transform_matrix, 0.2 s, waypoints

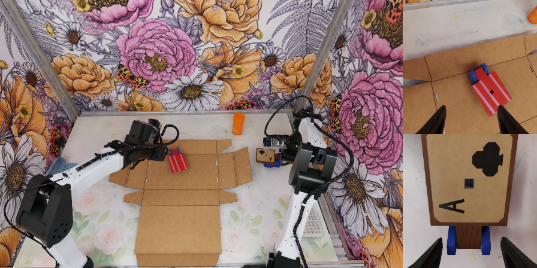R 441 -425 48, 5 16 -99, 98 -19 2, 70. L 424 91 141, 58 -29 -76, -30 -94 13, 59. Camera -119 -69 897, 63 -1 -77, -2 -100 0
right matrix: 0.186 0.981 0.051 0.441 0.968 -0.192 0.163 -0.425 0.169 0.019 -0.985 0.048; gripper: 0.070
left matrix: 0.757 -0.304 0.578 0.424 -0.156 -0.944 -0.292 0.091 0.635 0.131 -0.762 0.141; gripper: 0.059

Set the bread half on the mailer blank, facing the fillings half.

right matrix: 0.192 0.981 0.028 0.442 0.960 -0.194 0.202 -0.415 0.204 -0.012 -0.979 0.036
left matrix: 0.753 -0.310 0.580 0.423 -0.158 -0.942 -0.297 0.091 0.639 0.132 -0.758 0.140; gripper: 0.060
